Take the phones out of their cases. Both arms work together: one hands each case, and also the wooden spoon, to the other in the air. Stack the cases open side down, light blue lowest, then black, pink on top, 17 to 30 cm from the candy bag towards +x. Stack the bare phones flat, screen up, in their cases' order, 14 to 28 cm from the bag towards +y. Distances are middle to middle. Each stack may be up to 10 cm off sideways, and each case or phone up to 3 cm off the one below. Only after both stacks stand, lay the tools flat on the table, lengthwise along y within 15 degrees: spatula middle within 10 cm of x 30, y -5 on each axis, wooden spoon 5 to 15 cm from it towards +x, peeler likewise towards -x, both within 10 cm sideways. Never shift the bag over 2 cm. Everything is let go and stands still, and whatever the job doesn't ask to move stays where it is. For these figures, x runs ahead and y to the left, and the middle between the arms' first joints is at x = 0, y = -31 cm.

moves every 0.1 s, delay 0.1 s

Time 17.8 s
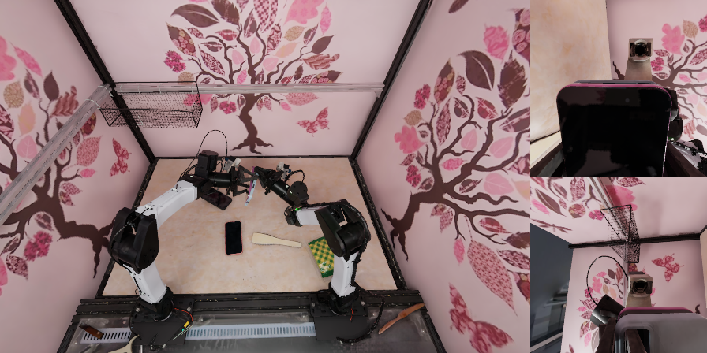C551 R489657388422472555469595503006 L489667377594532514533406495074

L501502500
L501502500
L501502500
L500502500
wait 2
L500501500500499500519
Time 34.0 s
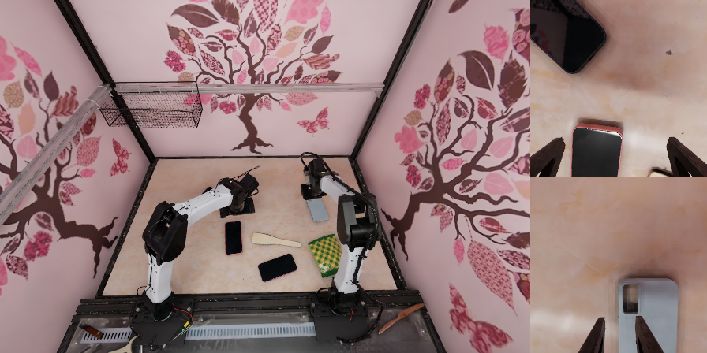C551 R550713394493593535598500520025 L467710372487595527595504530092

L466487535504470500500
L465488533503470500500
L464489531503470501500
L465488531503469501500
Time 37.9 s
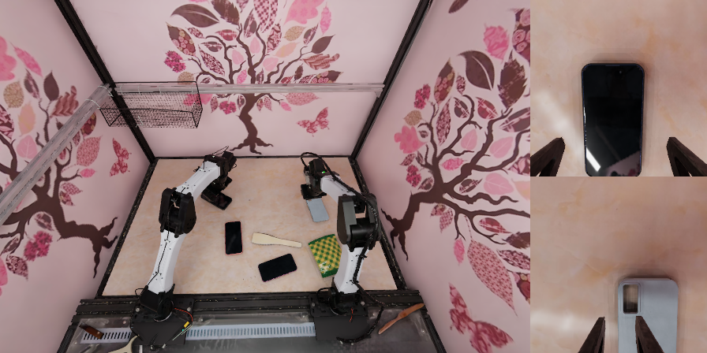C551 R550713394493593535598500520025 L440713397470594516551502586092

hold
L500503500
L500503500
L498509499
L496516499
L494521498499499501500
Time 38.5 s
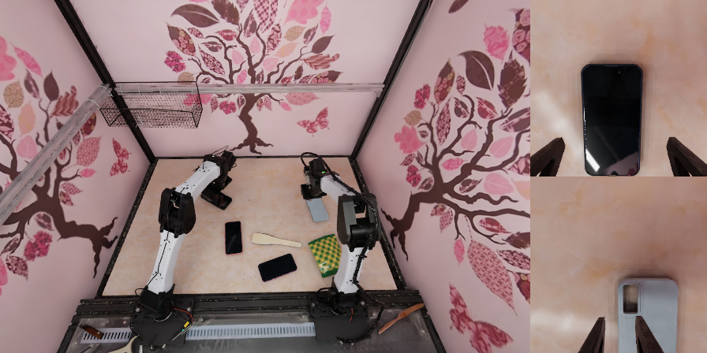C551 R550713394493593535598500520025 L440714397470594516551502586092

L494522499
L495519502
L495519503
L495517504
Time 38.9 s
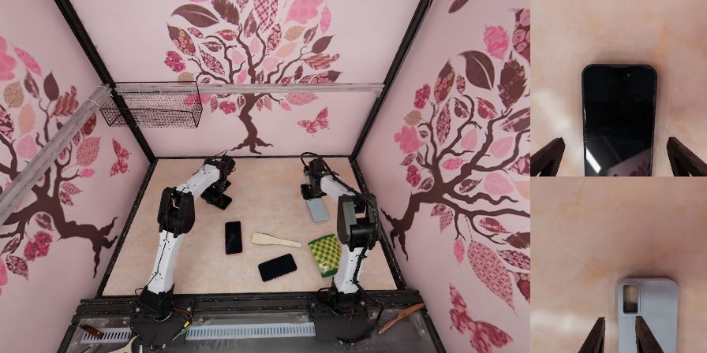C551 R550713394493593535598500520025 L438720396470594515550503587092

L495516504
L496513503
L497514501
L497515500
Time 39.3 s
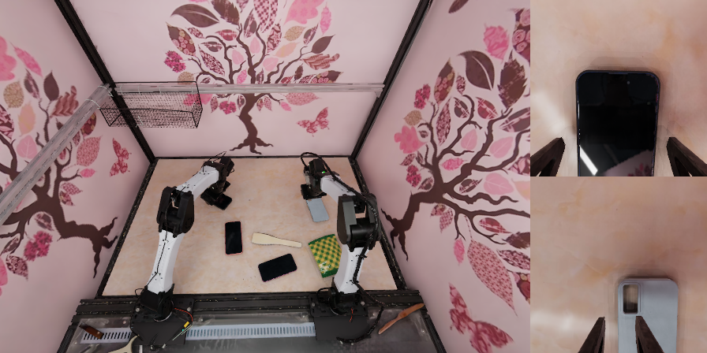C551 R550713394493593535598500520025 L437722398470594516549500587092

L497516499
L497516499
L498517499
L498516498497501501500
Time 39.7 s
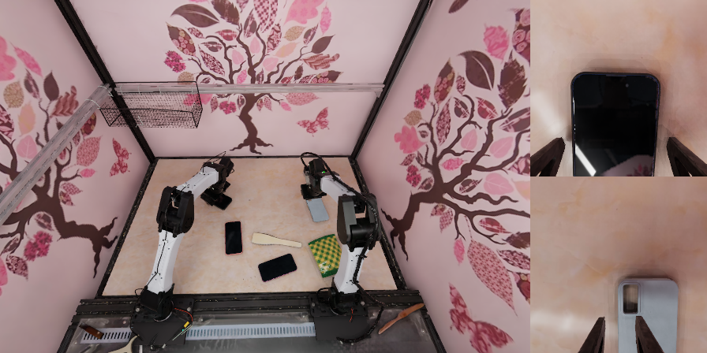C551 R550713394493593535598500520025 L437723398470594517549500587092

L498515498497501501500
L498514498497501501500
L498514497497502501500
L498514497497502501500
L498514497497502501500
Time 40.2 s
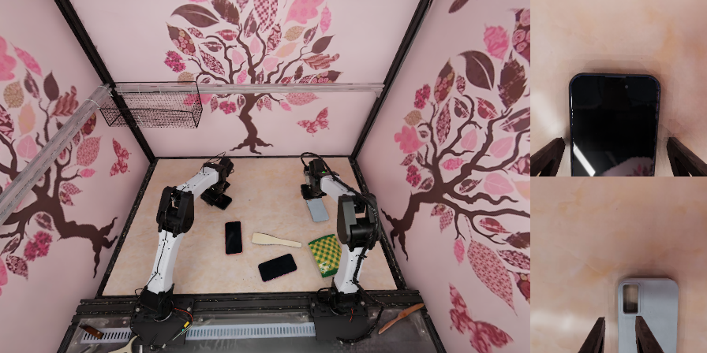C551 R550713394493593535598500520025 L437724398470594518549499587092

L498513497497501501500
L499511497497501501500
L499511497
L499510497
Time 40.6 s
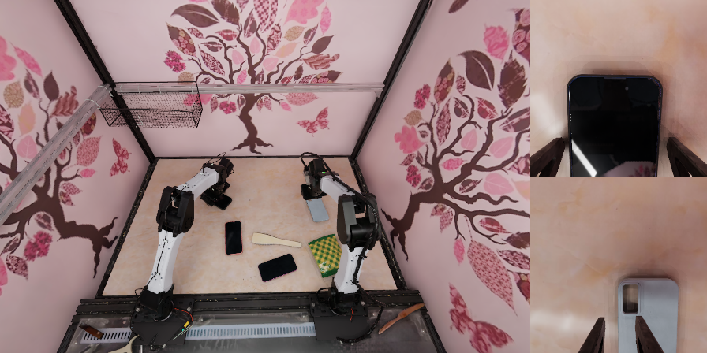C551 R550713394493593535598500520025 L436725398470594517550500586092

L500508497
L499508497
L500508498
R494495499500500505500 L499507498498499501471
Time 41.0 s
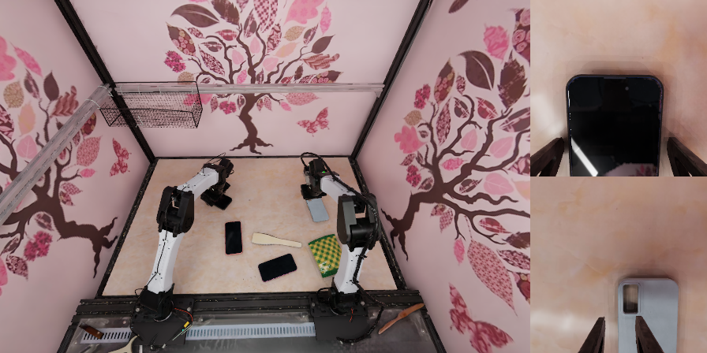C551 R550713394493593535598500520025 L436725398470594517550500586092

R489491497500501510500 L499507498498499501471
R483484496500502516500 L500507498498500500483
R478477494500503520500 L501505497498499500489
R473469493501504525500 L501501497498499500489
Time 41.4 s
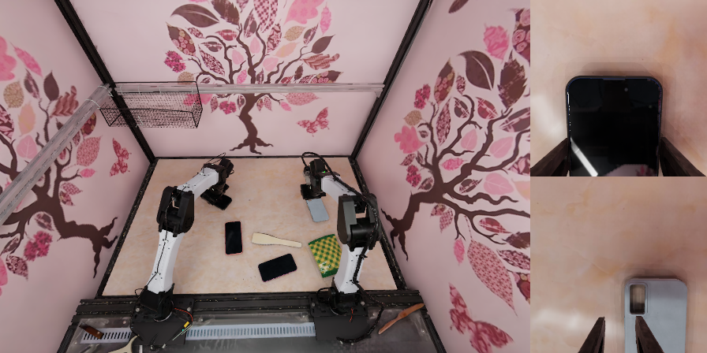C551 R547713394484593534598510519025 L436725398469594517550501586075

R469462491502505528500 L501496497498499500489
R467457491502505530521 L501481497
R465455493503505531521 L502466497498500499490
R466457495503505530512 L506453495501504494490
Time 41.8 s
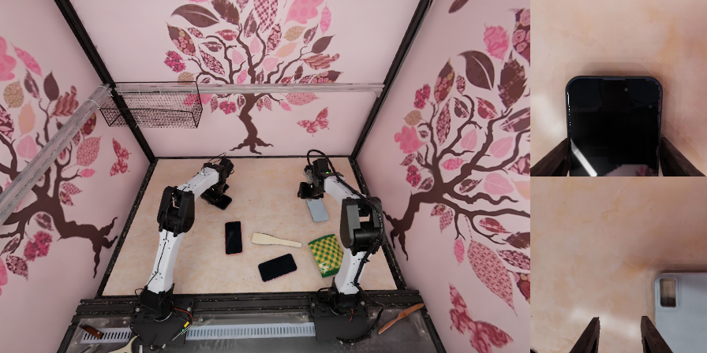C551 R540706391464587535593533514045 L436724398469594515550503586075

R468459495503505529500 L512441495505508489490
R473463496503504525500 L514440497508509488490
R473460497504504526500 L518433498512511483490
R471457497504504528500 L523432501515514480490
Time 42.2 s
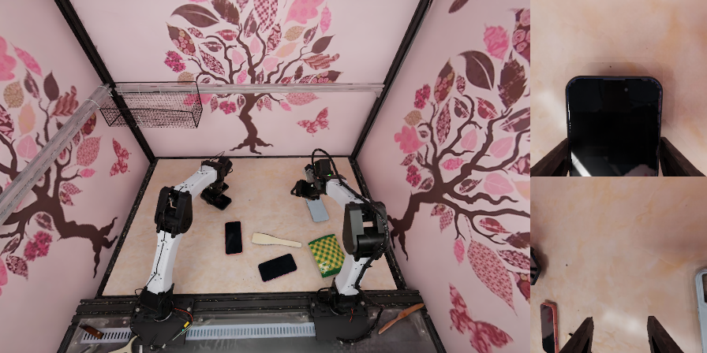C551 R532700389447577536584554508046 L438718395476596515556501583075

R468453497504504530500 L526436500516516476490
R466450497505504531500 L528438502517517475490
R465448497506504532500 L531438503518518474490
R464447496506503533500 L532437504519519473490
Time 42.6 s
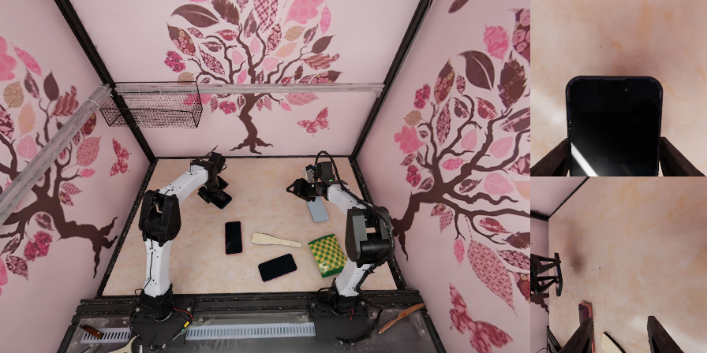C551 R526694387433562541568573501046 L442709391496598522565486574075

R463445497506503533500 L534435505520519472490
R462443497507502533500 L534434505521520472490
R462441497508502533500 L535432504521520472490
R464439496508502533500 L536431503521520471490
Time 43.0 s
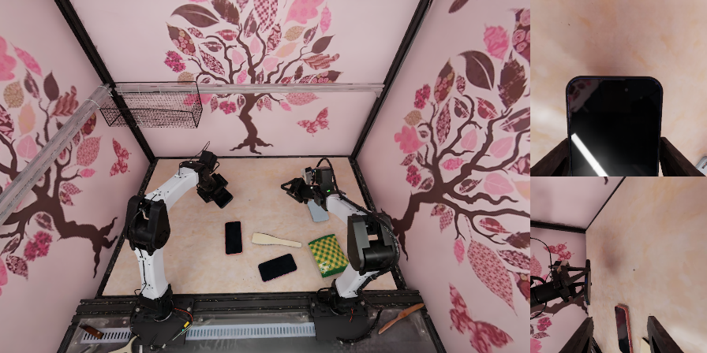C551 R517687385421542545545589496046 L448701389520594529570466562075

R465437496509503533500 L537429502522521471490
R466435497510503533500 L536428501522521471490
R467434498510504533500 L536426500522521470490
R478443501510503524500 L530433502520516476490
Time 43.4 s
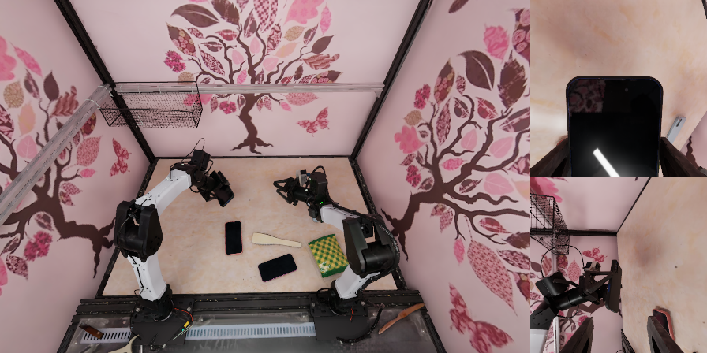C551 R507678383414518548518598495046 L454694388544584531569446548075

R480448502509504524500 L530432500521517476490
R478454505507505526500 L532430498521518475490
R473457505506506529500 L534426495522520472490
R478464503506504523500 L528430497521516476490
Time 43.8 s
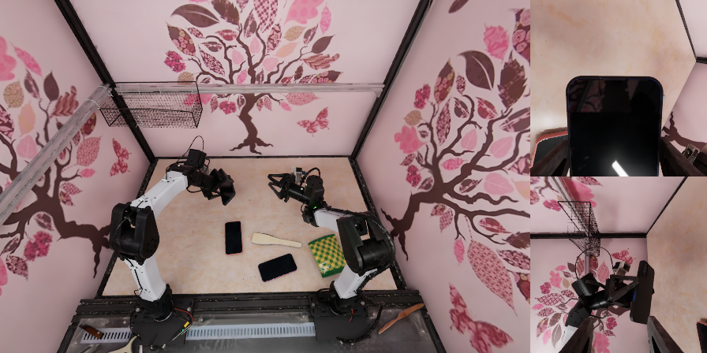C551 R499669384414499551497600497046 L460688387560574530564433537075

R482461506507505522500 L530429495522517475490
R484457510508506523500 L533428493522518474490
R487461510508506519500 L528433493521516477490
R488463508508504516500 L530435492521516477490
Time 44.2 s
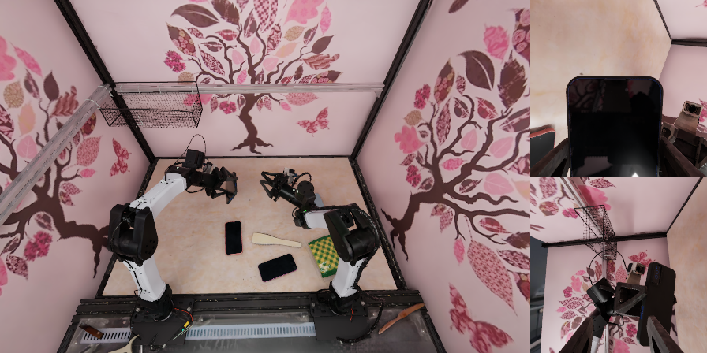C551 R493667386417487554481598496046 L466683386574562528555421527075

R493462505508504513500 L532437491521516478490
R494463506509503512500 L533437490520515479490
R494469504508502510500 L530438490519514480490
R495474502507501508500 L528442490518512482490
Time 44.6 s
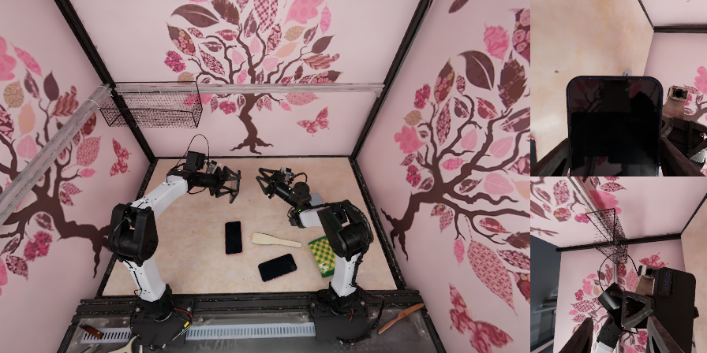C551 R492664388420479556474596498046 L471681386582551526548414518075

R497475500507501506500 L524446490516511484490
R497474499507501505500 L522449491515509486490
R496474498507501505500 L521449491515509487490
R496475498507501505500 L521451491515509487490
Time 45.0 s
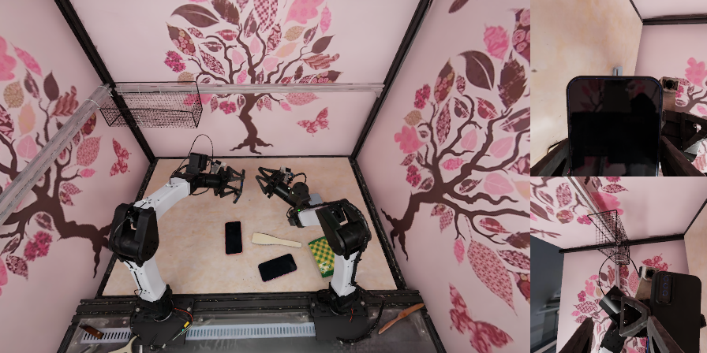C551 R491663389421478557472596498046 L475680385585546525544411514075

R497477498507500504500 L521453490514509487490
R500484498505500503500 L518453491514509488490
R501491499 L515453492513508489490
R501496499 L513453493513507489490
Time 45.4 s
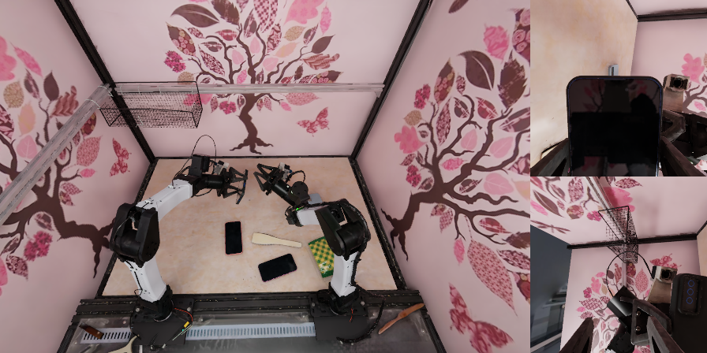C551 R490658388422472556469595504046 L477679385587543524542410511075

R501498500 L512454493512507490490
L511455492512507490490
L511455492512507491490
L510457492511507491490
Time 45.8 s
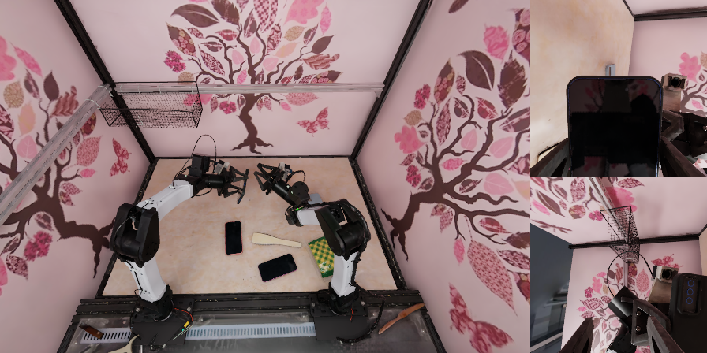C551 R491658388422472556468595504046 L478677385588541524540409509075

L507462494510505493490
L504472497508504495490
L502485501504501498490
L501496503
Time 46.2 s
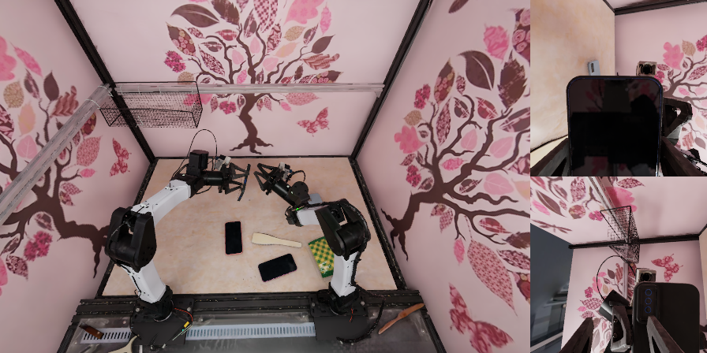C551 R491658388422472556468595504046 L480668382592533522534406499075

L500500504
L500502503
L500503503
L499504502
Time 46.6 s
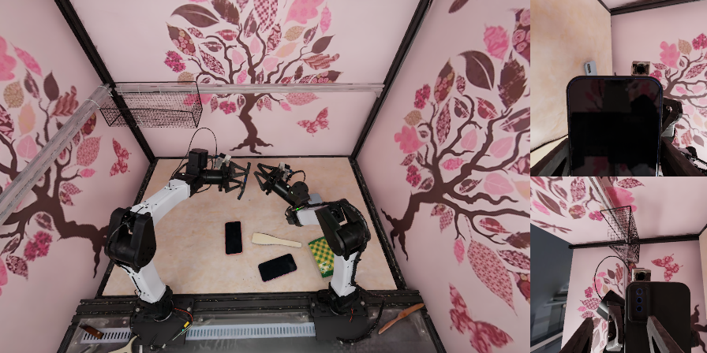C551 R491658388422472556468595504046 L481667383592532523533406498075

L499505502
L499505502
L499505502
L499505502
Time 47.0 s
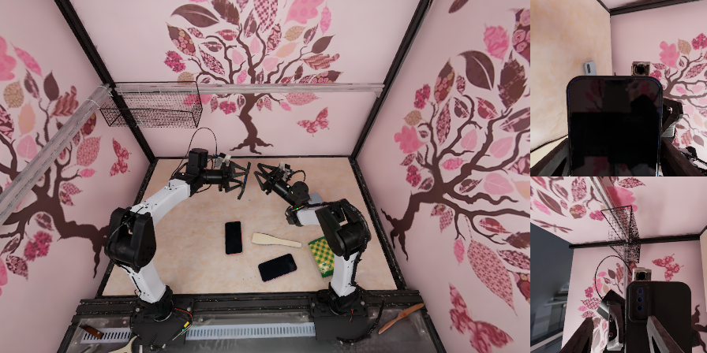C551 R491657388422471556468595504046 L481667383592532523533406498075

L499505502
L499505502
L500504501
L500503501
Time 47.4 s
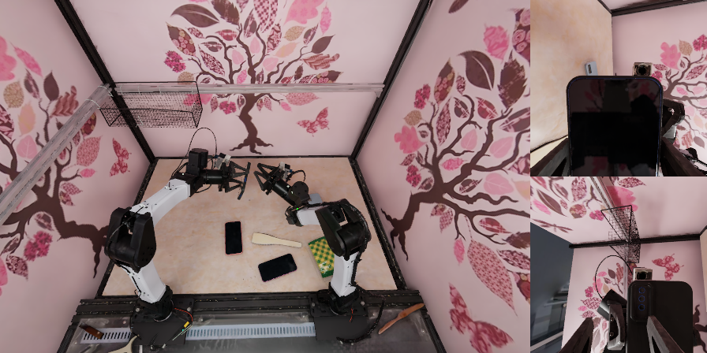C551 R491657388422471555468595504046 L480667383592533523534406499075

L500503501
L500503501
L500502501
hold
hold
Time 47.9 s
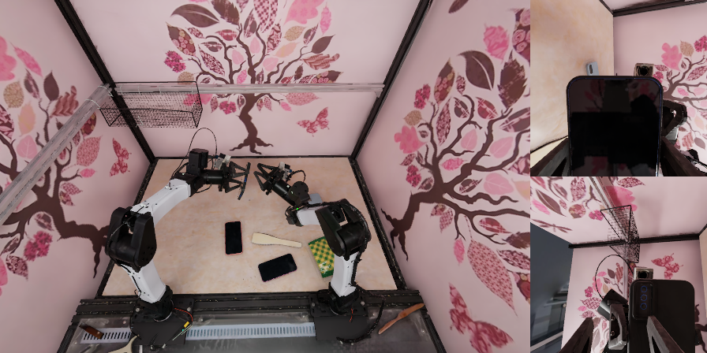C551 R490658388422472555468595504046 L480668383591533523534406500075

hold
hold
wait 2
R500500500500500500481 L502500498501501500490
R500500500500500500481 L503500497
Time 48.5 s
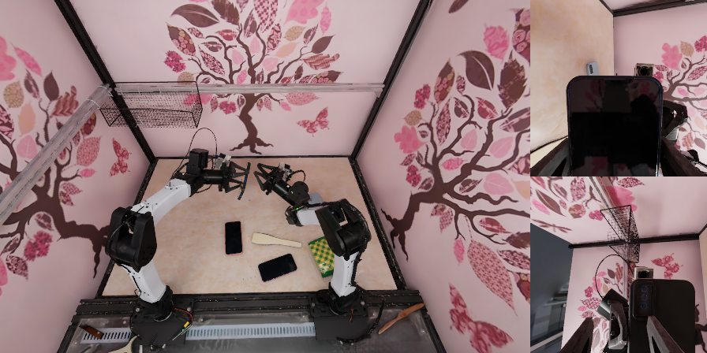C551 R490658388422472555468595504039 L480668383591533523534406500075

R500500500500500500489 L507500495501502500490
L510500492501503500490
L512500491500504500490
L511500491500504500490
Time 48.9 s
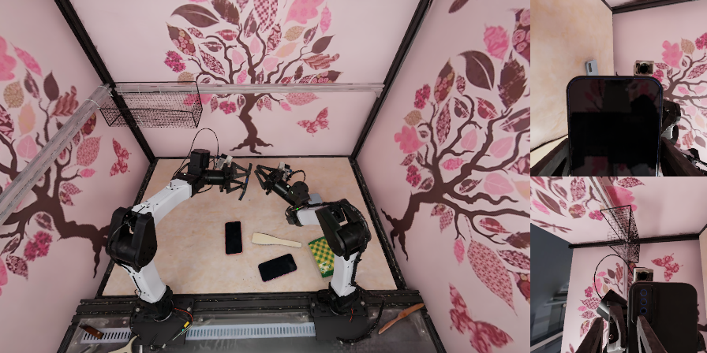C551 R490658388422472555468595504028 L483668382592533521534406499075

L510500492501503500490
L510500492501503500490
R500500500500500500493 L511500491501504499490
R500500500500500500493 L512500490501504499490
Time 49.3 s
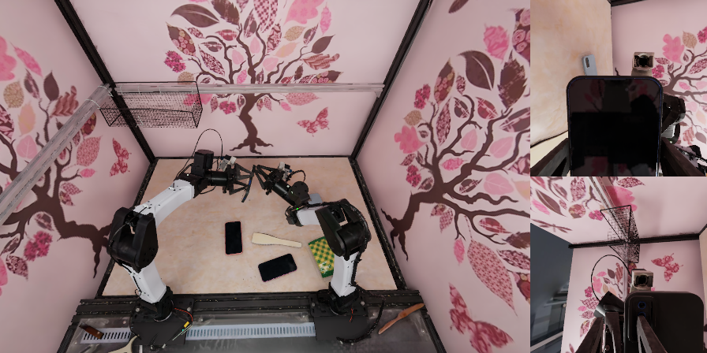C551 R490658388422472555468595504025 L486668380592533518534406498075

R500500500500500500488 L513500489501504499490
R500500500500500500492 L517501486500506500490
L520502482500507500490
R500498499 L523502477499508500490
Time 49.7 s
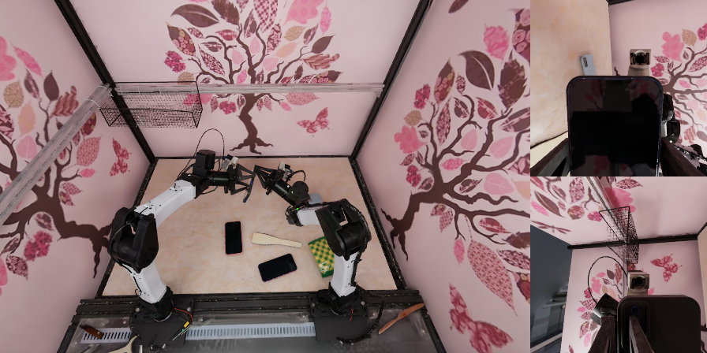C551 R491658389422473556469595503014 L487667380592533519535406496075

R498498498 L525503474498510499490
R498498498 L527502471498511499490
R498498498 L522502474498510499490
R497498497 L514502480498508498490
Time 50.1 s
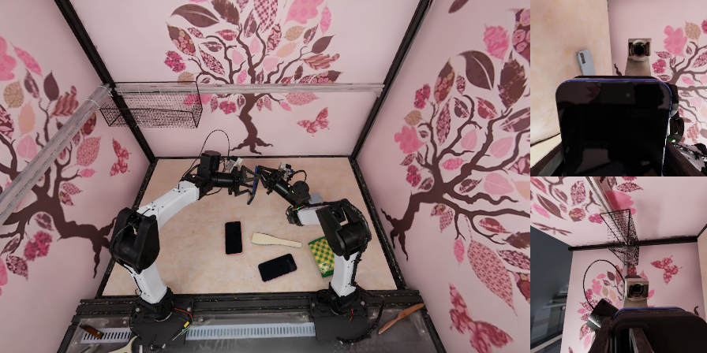C551 R492658389422473557469595503014 L491667377593534517535407495075

R496498497501499500486 L511502483498507498490
R497498497501499500486 L508502485498506498490
R497499497501499500489 L506502487498506499490
R496499497500499500491 L504502489498505499490
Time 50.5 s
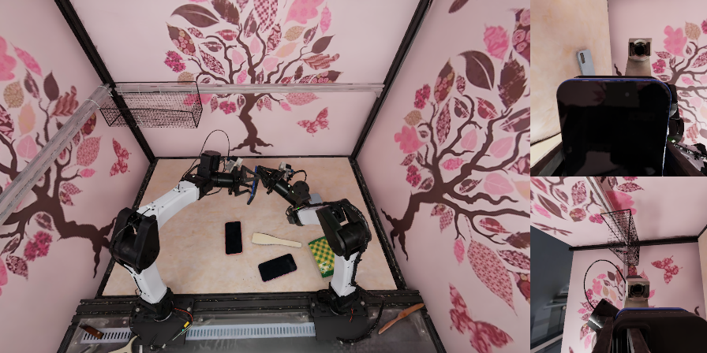C551 R492658389423472557468595503009 L491667377593534516535406495075

R496500497500499500492 L502502491498504499490
R496501497500499499494 L500502493499504499490
R496501497500499499495 L499502494499503499490
R497501498500499499495 L500502494499503499490
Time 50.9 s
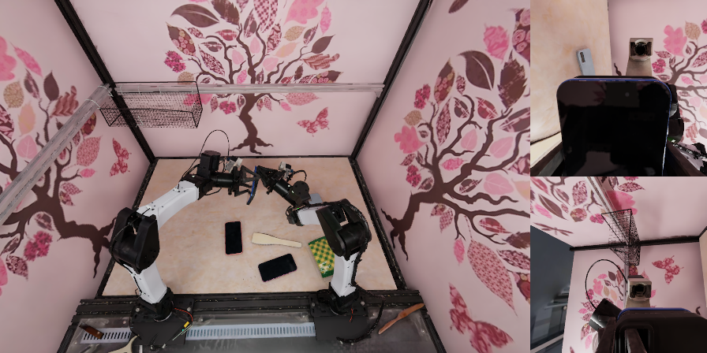C551 R491658389423472557468595503006 L491667377593534516535406496075

R498501498 L501502494499503499490
R499501498 L501502494499503499490
R499501499 L501502494499503499490
R499501499 L501502494499503499490
R499501499 L501502494
R499501499 L502502495
L502502495
L502502495
R499501499 L502502495
L501502495
L501503495
R499502499 L501503495
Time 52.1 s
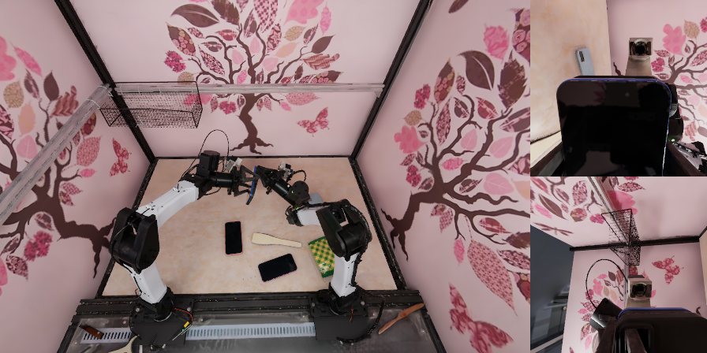C551 R491657389423472557468595504006 L491667377593533515534406495075

R499502499 L501503496
L501503496
L502502496
L502502497
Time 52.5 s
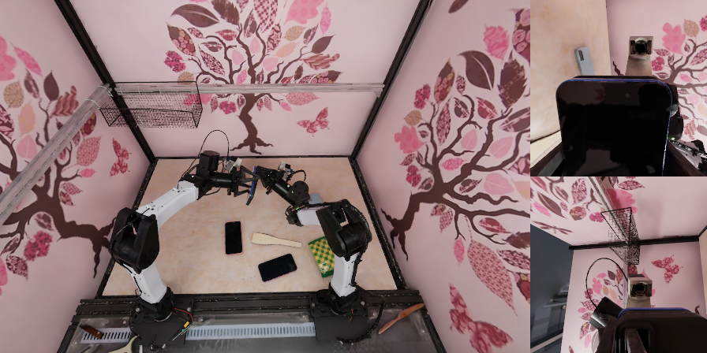C551 R491657388422472556469595504006 L490667377593533514534406495074

L502502497
L502502498
L502502498
R500501500500501500514 L502502498
R500502499500501500510 L502502498
R500502499500501500508 L508501492500502500490
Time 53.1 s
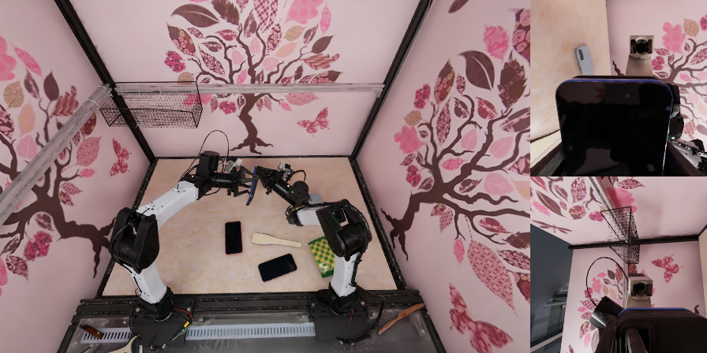C551 R491657388422472556469595504017 L490668376593533514534406496074

R500503499 L517498487500504500490
R500502499 L520498484500505500490
L522497481500506500490
L523497481500507500490
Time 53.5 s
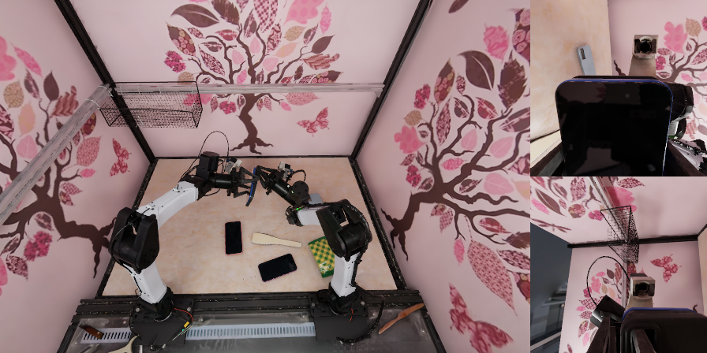C551 R491658388422473556470595504016 L490668376593533514534406496074

L524497480500507500490
L524497480500507500490
L523497480500507500490
L519497484500505499490
L515497488500504499490
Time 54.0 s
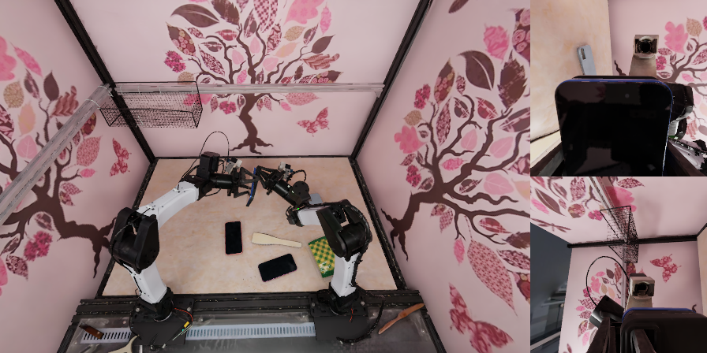C551 R491658388421473556470595504016 L490669376593534514534406495074

L513497489500504499490
R499500500499501502485 L511496491500503499490
R499500500499501502485 L509496493
R500498501499501503494 L506498495499501500490
R500498501499501503495 L504498497
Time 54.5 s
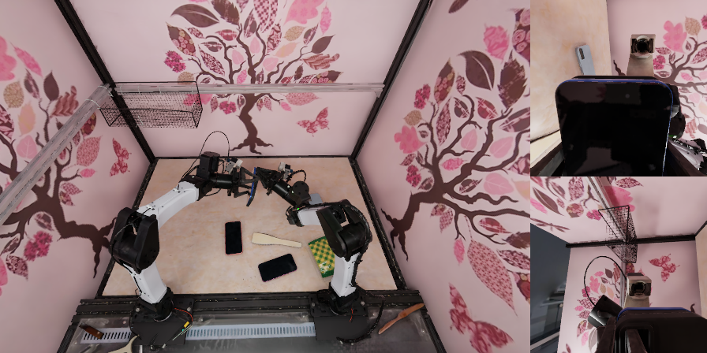C551 R491658388421473555471595504006 L491668376594533513534406495074

R500498501499501503495 L502498499499500500490
R500498501499501503495 L501498500
R500498501499501503495 L501498500
R500498501499501503495 L501498500
R500498501499501503495 L501498500
R500498501499502503495 L501498500
L501498500
R501498501 L502498500
R501498501 L502498500
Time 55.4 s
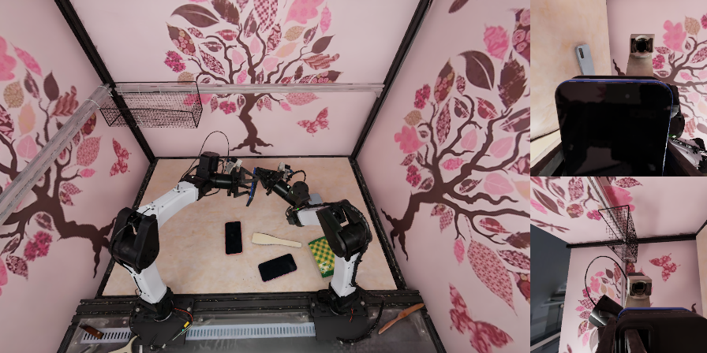C551 R491658388421473556470595503006 L490668376594532513533406495074

R501498501 L502498500
R501499501 L502498500
R501498501 L502498500
R501498500500501502514 L502498500
R501499499500501502510 L502498500
R501499500500502502508 L509498494500501501490
L517496489501503500490
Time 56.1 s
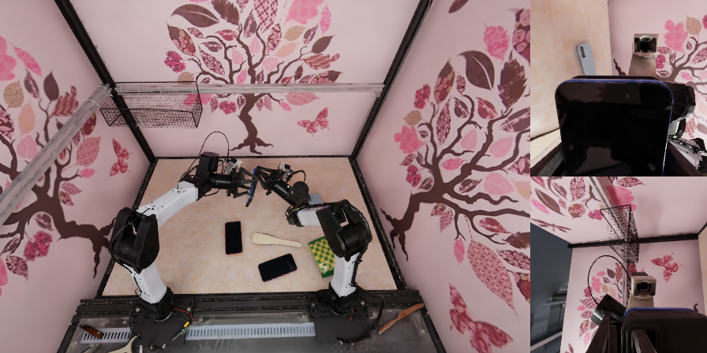C551 R491658388421472555469595504016 L490669376594533513534406496074

L523497483501505500490
L529497477501507500490
L530497476501507500490
L530496476501508500490
L529496476501508500490
